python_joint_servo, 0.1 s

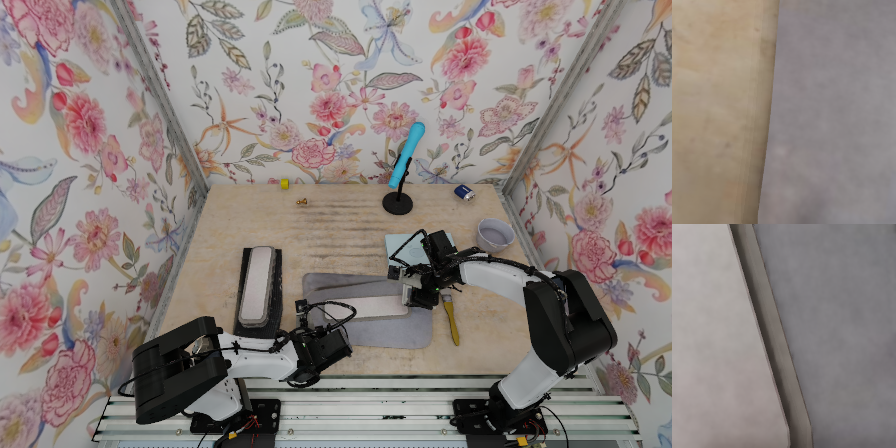R joints 21 97 55 -31 -17 -56, 301 -139 36, 15 36 -92, 98 -20 8, 64. L joints -64 82 25 -16 -41 -69, 196 148 16, 68 9 -72, 18 -98 5, 38. Camera -124 67 863, 64 1 -77, 0 -100 -1
right.servo_j([0.362, 1.691, 0.953, -0.549, -0.288, -0.979])
right.gripper.move(0.064)
left.servo_j([-1.119, 1.423, 0.435, -0.288, -0.709, -1.212])
left.gripper.move(0.038)

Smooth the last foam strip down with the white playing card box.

right.servo_j([0.367, 1.673, 0.966, -0.569, -0.289, -0.958])
right.gripper.move(0.053)
left.servo_j([-1.109, 1.423, 0.426, -0.326, -0.685, -1.194])
